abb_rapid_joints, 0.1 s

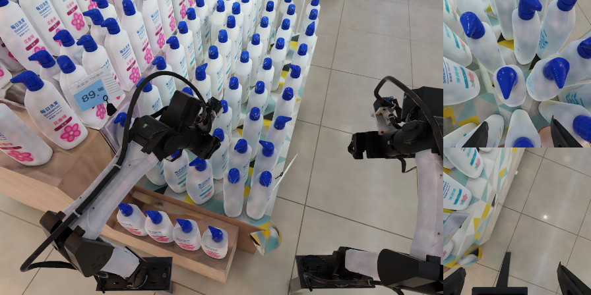R joints -13 76 98 -85 -5 -12, 267 -353 303, 46 -1 -89, 1 -100 2, 92. L joints -35 88 95 -60 4 4, 317 77 281, 47 -41 -78, -65 -76 1, 61. Camera -104 33 895, 54 1 -84, -1 -100 -2
T_ROB_R: MoveAbsJ [-12.6,76.4,98.3,-85.4,-4.7,-12.1], vmax, fine, tool0;
T_ROB_R: g_MoveTo 91.8;
T_ROB_L: MoveAbsJ [-34.6,87.6,95.3,-59.7,4.5,4.3], vmax, fine, tool0;
T_ROB_L: g_MoveTo 61.3;

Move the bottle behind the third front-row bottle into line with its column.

T_ROB_L: MoveAbsJ [-34.7,94.8,102.5,-59.3,2.0,1.8], vmax, fine, tool0;
T_ROB_L: g_MoveTo 61.7;
